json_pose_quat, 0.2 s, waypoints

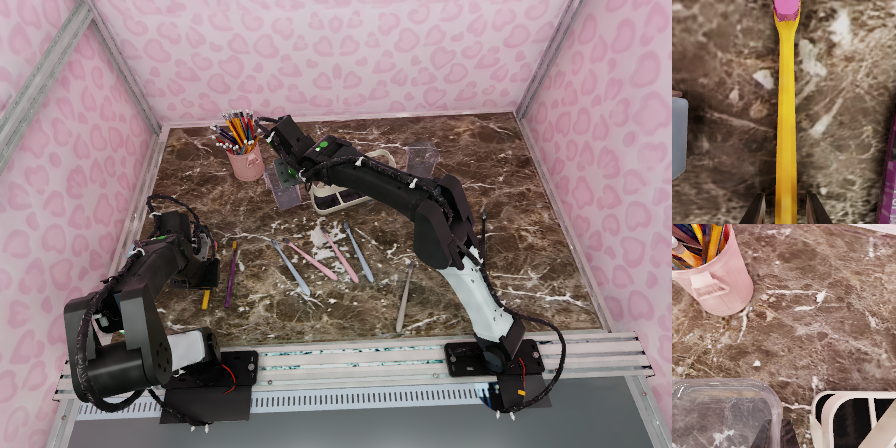R 425 118 156, 63 25 -73, 34 -94 -3, 5. L 201 337 16, 20 0 -98, 0 -100 0, 23. Camera -176 21 847, 53 0 -85, -4 -100 -2
{"right": {"position": [0.425, 0.118, 0.156], "rotation": [0.077, -0.917, -0.158, -0.358], "gripper": 0.005}, "left": {"position": [0.201, 0.337, 0.016], "rotation": [0.000, 0.995, -0.001, 0.098], "gripper": 0.023}}

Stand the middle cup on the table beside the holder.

{"right": {"position": [0.427, 0.128, 0.144], "rotation": [0.087, -0.908, -0.141, -0.385], "gripper": 0.000}, "left": {"gripper": 0.024}}
